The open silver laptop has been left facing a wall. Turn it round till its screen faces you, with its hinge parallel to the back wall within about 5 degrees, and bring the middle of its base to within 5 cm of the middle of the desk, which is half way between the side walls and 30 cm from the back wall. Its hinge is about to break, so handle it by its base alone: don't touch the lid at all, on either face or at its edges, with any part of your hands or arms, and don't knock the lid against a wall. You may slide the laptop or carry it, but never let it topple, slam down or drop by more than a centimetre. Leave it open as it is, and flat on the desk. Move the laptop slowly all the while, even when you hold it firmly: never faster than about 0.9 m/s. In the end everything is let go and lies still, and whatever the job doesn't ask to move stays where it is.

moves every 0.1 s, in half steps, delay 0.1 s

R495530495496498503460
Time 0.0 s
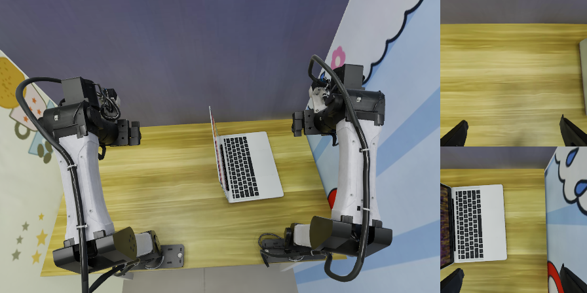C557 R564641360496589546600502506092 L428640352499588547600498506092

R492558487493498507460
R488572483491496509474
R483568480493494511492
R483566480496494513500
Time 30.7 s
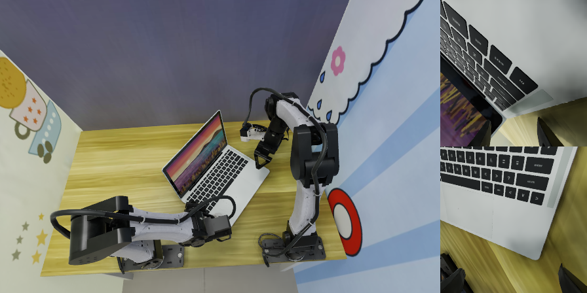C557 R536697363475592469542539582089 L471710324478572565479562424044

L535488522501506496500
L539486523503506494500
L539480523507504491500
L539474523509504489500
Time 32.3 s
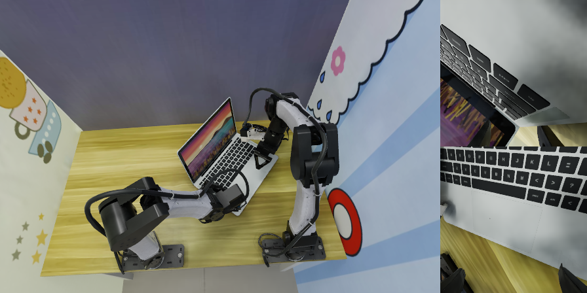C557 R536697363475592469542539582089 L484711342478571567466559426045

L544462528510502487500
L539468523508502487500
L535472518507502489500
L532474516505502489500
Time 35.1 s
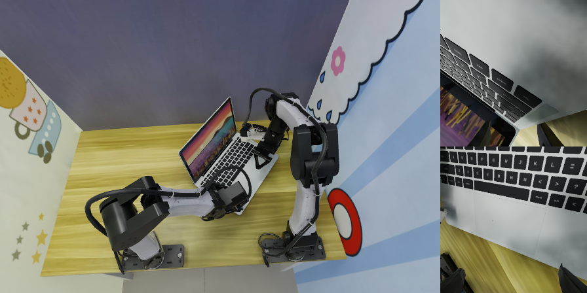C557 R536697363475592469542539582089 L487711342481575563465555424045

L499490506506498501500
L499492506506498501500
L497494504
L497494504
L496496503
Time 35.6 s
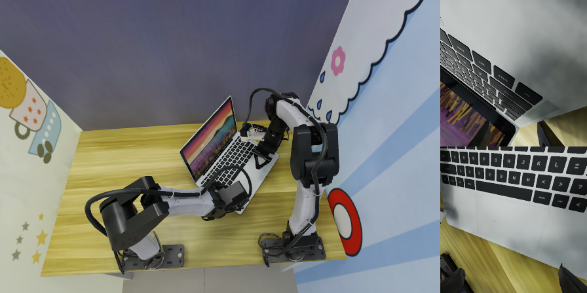C557 R536697363475592469542539582089 L487710342481574564465556425045

hold
hold
hold
hold
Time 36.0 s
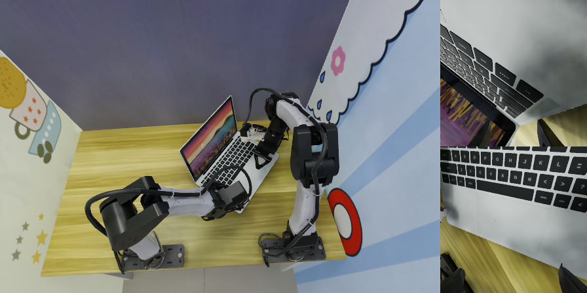C557 R536697363475592469542539582089 L487709343480573565466557425045

hold
L492498489
L485494478
L483486478
L482490472492502499500
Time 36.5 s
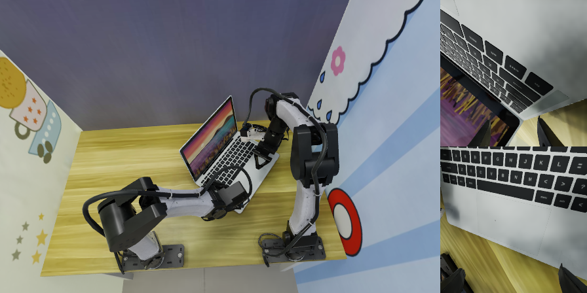C557 R536697363475592469542539582089 L487706344480570569467561428045

R505500509500502498500 L466494454483496496500
R511500521500506498500 L451490436478490489500
R514500530502508498500 L450482428479484481500
R515502540501510496500 L447484432478480475500
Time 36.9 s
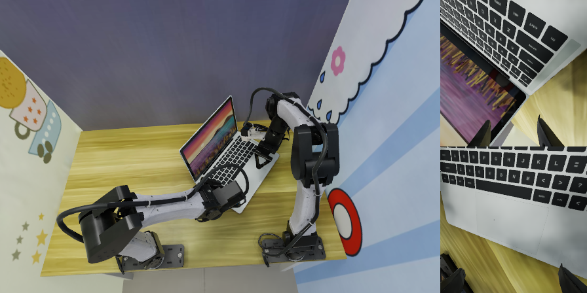C557 R537697364474592470543538582089 L482697341479569570472564428045

R515506538499512496500 L441492437474478473500
R515512536495512495500 L440496443472480473500
R517516534495512495500 L437498450472480473500
R517518534495512495500 L433500454471478476500
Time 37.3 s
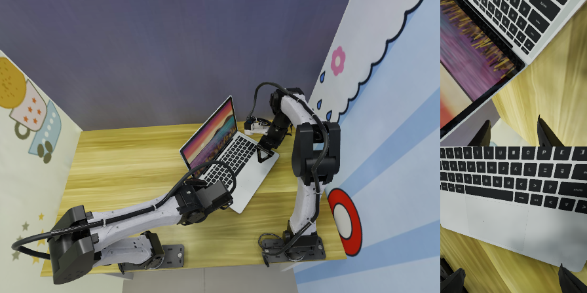C557 R539695369473593474547536581089 L474688336481571568487567426045

R516518532495512493500 L434502456471480476500
R516520532495512493500 L436502460471482476500
R516522532495512493500 L436504460469484476500
R518524530495512493500 L440504462467488478500
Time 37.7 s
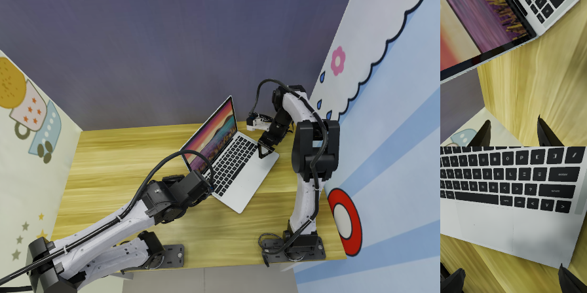C557 R541696374472593477552535578089 L459678333480575563513566426045

R518526530495512493500 L447506463467492478500
R516528530495512493500 L451508466467494478500
R516530530495512493500 L455508468467498476500
R514538526495512493500 L462508469468500474500
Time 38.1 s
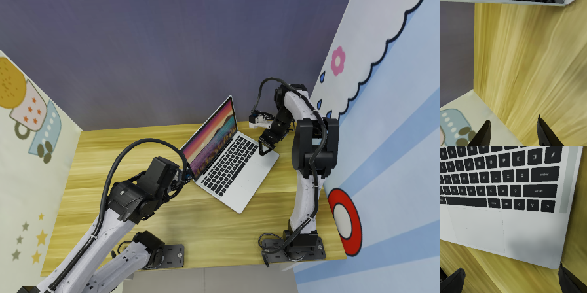C557 R543698377472593477556535575089 L444670332476578558534563430045

R513544524495512493500 L474512473468506474500
R511544521495510495500 L489516477472512473500
R510540515495508495500 L508524483474518473500
R507540509493508495500 L517530488474520473500
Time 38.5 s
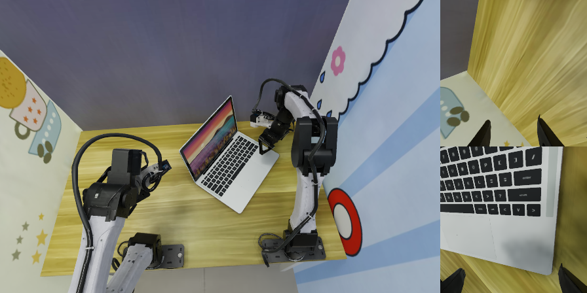C557 R544701380472594480560534573089 L432664330473581552547559434045

R505540505491506495500 L521534491476518473500
R504544499489506495500 L521532493478516473500
R506544497489506495500 L523532493480516474500
R505542495489506495500 L526532495482516474500
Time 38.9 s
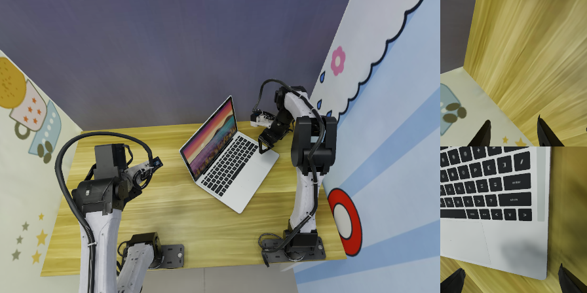C557 R544703382472594481562533572089 L427662329474583549550555433045

R503542496489504495500 L527534494484516474500
R505544495489504495500 L534536495484516474500
R505548493489504495500 L538538495485518476500
R505548493489502495500 L540540497485518476500
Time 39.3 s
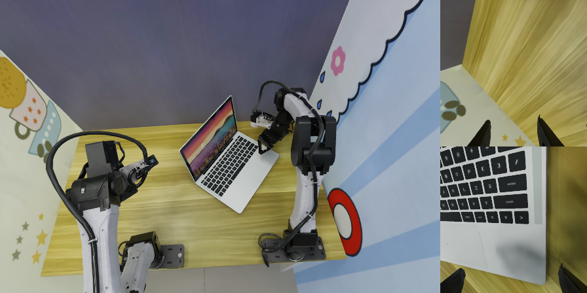C557 R544704382472594482562533571089 L425661329475584548552553433045

R505542491489502495500 L540540495485516478500
R505536493489502495500 L540540495487516478500
R505532493489502495500 L540540495487514478500
R505530493491502495500 L536536497489514479500
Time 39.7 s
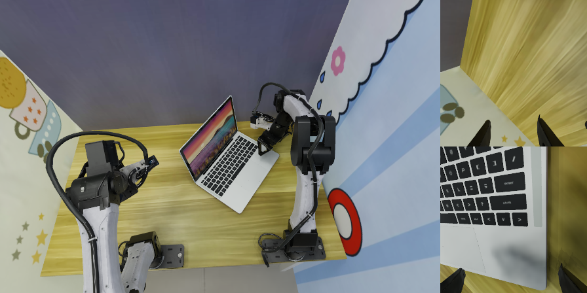C557 R544707382472594481563533571089 L426662329477586546551551431045

R505530493491502495500 L532534498491512481500
R505530493491502495500 L526526499494510485500
R505526495492502497500 L518516500496506488500
R504516497494500497500 L510506501499502492500
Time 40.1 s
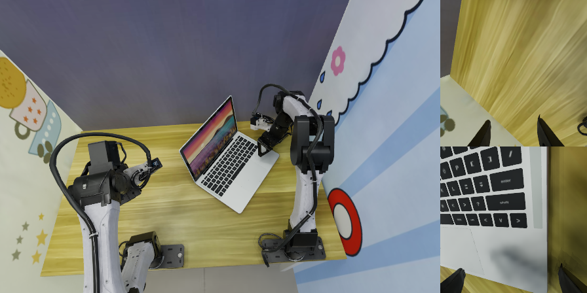C557 R544709382472594479563534569089 L429665329485589544551545426045

R502506500 L506504499
hold
R501498504
R501498504
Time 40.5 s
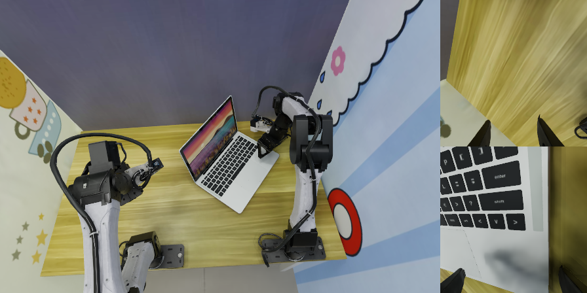C557 R544711381473593477564535568089 L431666329488589543551543426045

R501498504
R501498504
R501498504
R499496504
R496496503
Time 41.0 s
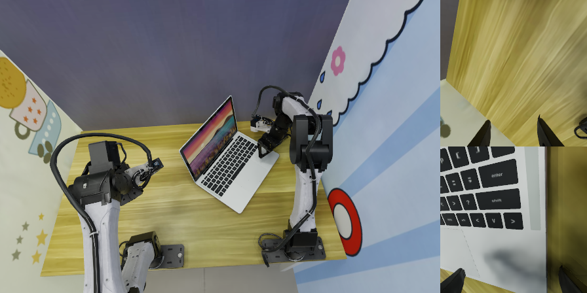C557 R545711381474594477564535569089 L431666329488589543551543426045

R498498500
R498498498
hold
R491498493
R486498488
R481498480
R476498473497500504500
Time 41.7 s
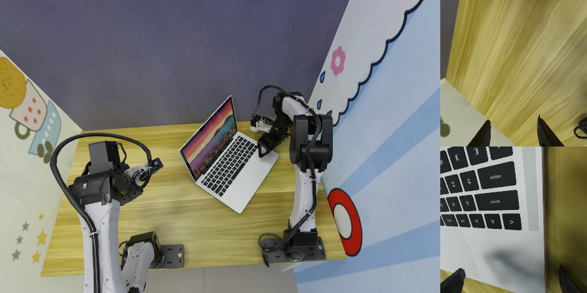C557 R545711382474594478564534569089 L431666329488589543552543426045

R471496468493500507500
R469494466491500511500
R461494451490502513500
R453494436490504513500
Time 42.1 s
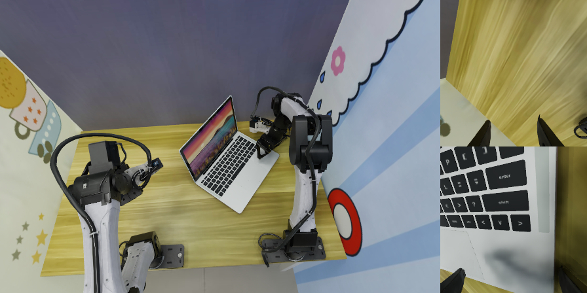C557 R543711380473594477564535568089 L430666329487589543552543426045

R449496418489508512500
R442494399485512510500
R438494395485514512500
R436494396485516512500
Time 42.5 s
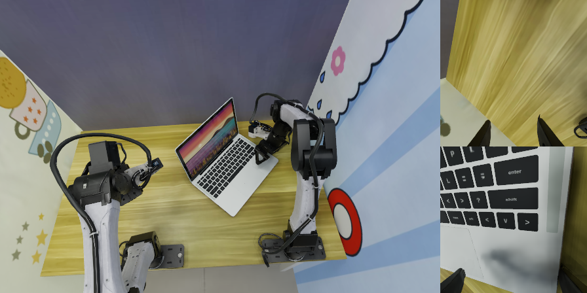C557 R541711373473594480567533566089 L430666329487589543552543426045

R434494400487518512500
R432494400488520514500
R429492405488520514500
R427492405488520516500
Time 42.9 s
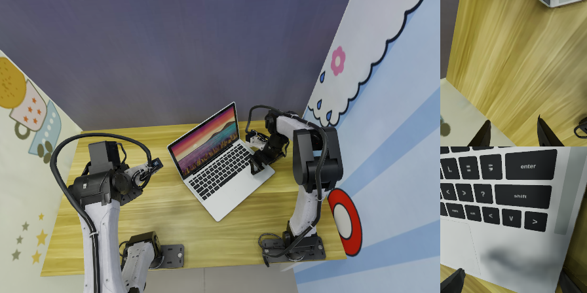C557 R536711361474595482573531561089 L430666329487589543552543426045

R423490407488520516500
R421490410486520518500
R418488414486520518500
R418488416489520520500
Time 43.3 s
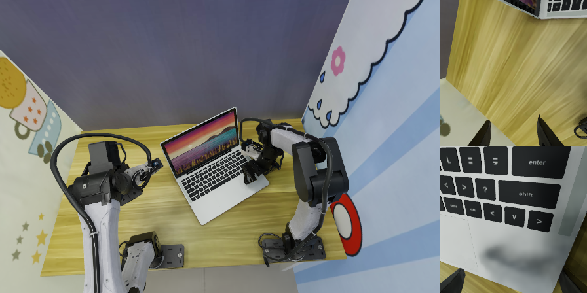C557 R530711351475595483579530553089 L430666329487589543552543426045

R414486419489520520500
R412484419489520522500
R409484423489520522500
R407482426489520522500
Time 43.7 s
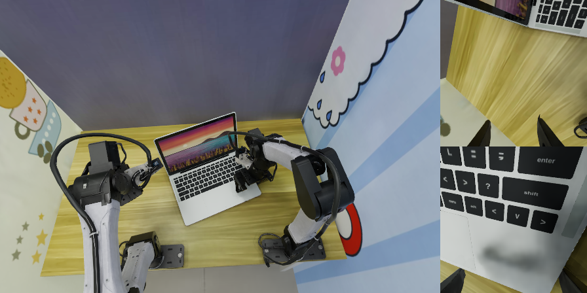C557 R523712344475596486584529547089 L430666329487589543552543426045

R406480430487520522500
R406480434487520522500
R405478438489522522500
R407478442489520522500
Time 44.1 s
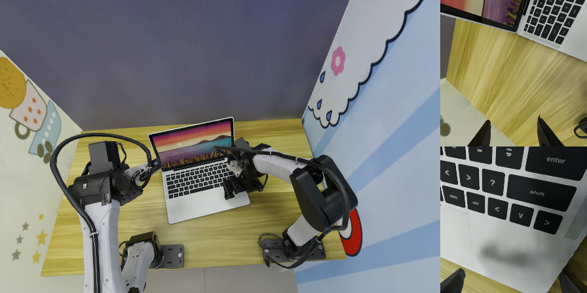C557 R512712335474596488588528537089 L430666329487589543552543426045

R425478454489516520500
R434476460489514520500
R437476466492512519500
R442476471494508519500
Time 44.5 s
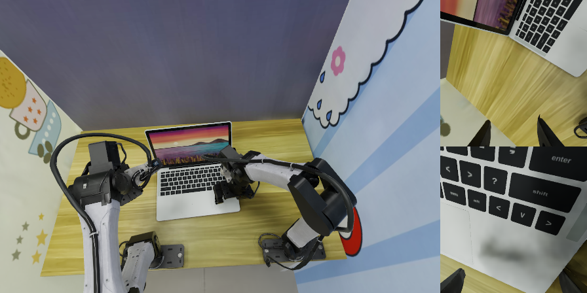C557 R505711331473596488591529529089 L430666329487589543552543426045

R453476478496504519500
R464478485496500519500
R476482487498498514500
R484484488499498510500
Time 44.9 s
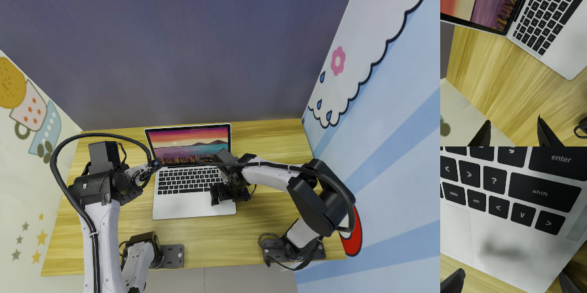C557 R502711329472595489592530524089 L430666329487589543552543426045

R488488487499498508500
R494490489499498506500
R500492488500498502500
R505494489
R511496490502500498500
R509496493
R507496493
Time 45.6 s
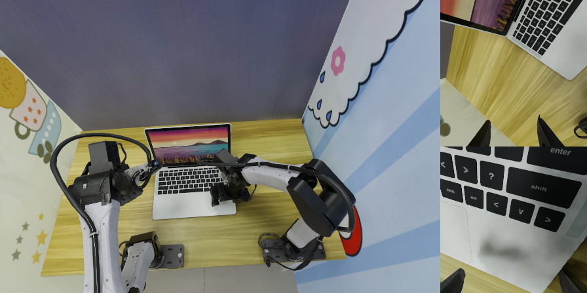C557 R502711328473596488593529523089 L430666329487589543552543426045

R505496495
R505496495
R505496495
R505496495
R505496493
R505500495
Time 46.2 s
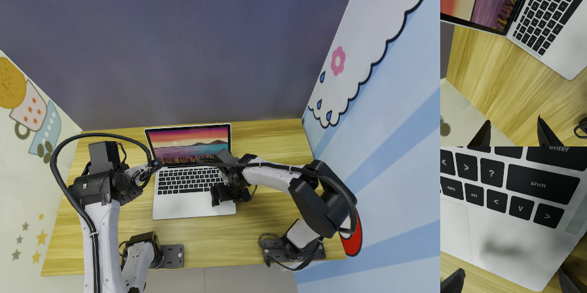C557 R502711328473596488593529523089 L430666329487589543552543426045

R504502497
hold
hold
hold
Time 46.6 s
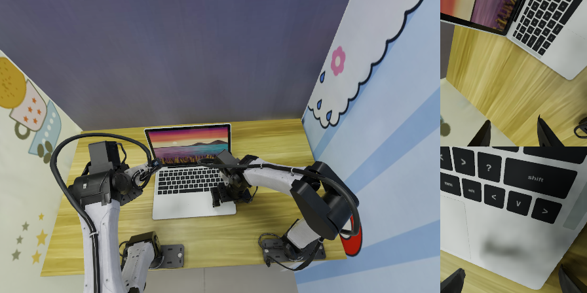C557 R503711327473596489593529524089 L430666329487589543552543426045

hold
R518496502
R539492503
R557466504
R564442508
R556410511503494504500
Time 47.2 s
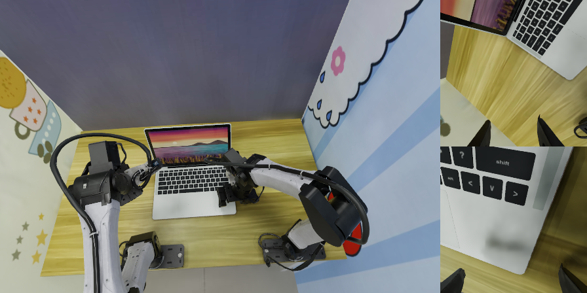C557 R511708326475596488594527521089 L430666329487589543552543426045

R543386518505492507500
R512410529510492511500
R494448527512492513500
R492480513503494508500
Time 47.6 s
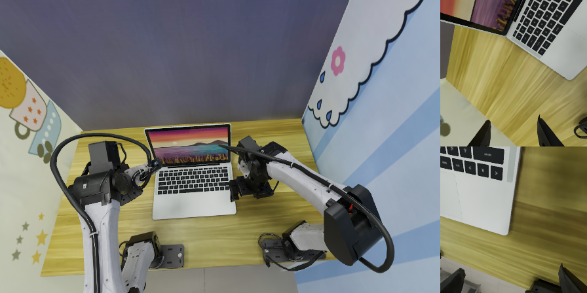C557 R519695326476596488594526522089 L430666329487589543552543426045

R493486509501498506500
R493486511501498506500
R491486511501498506500
R491488509501498506500
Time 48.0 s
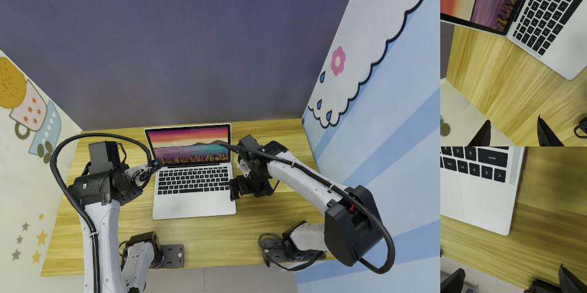C557 R518694327475596489593527524089 L430666329487589543552543426045

R493494505
hold
hold
hold
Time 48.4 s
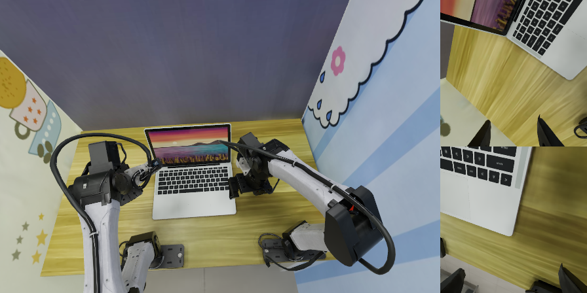C557 R518693328473596489593529525089 L430666329487589543552543426045

hold
hold
hold
hold
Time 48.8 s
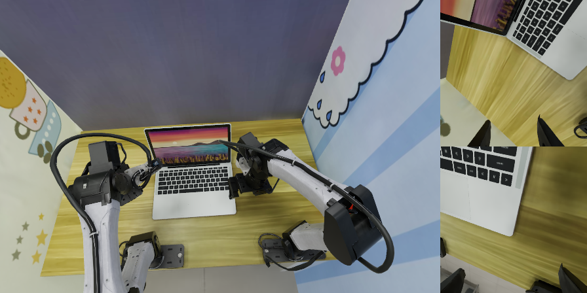C557 R517693328473596488593529525089 L430666329487589543552543426045

hold
hold
hold
hold
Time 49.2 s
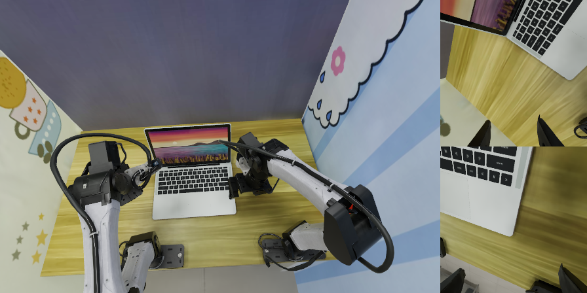C557 R517693328473596488593529524089 L430666329487589543552543426045

hold
hold
hold
hold
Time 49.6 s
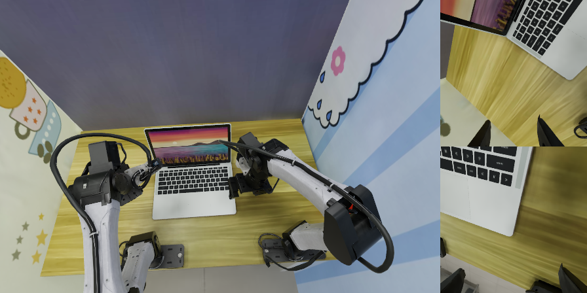C557 R517693328473596488593529524089 L430666329487589543552543426045

hold
hold
hold
hold
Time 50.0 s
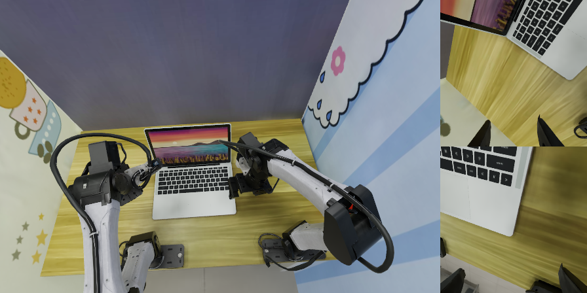C557 R517693328473596488593529524089 L430666329487589543552543426045

done
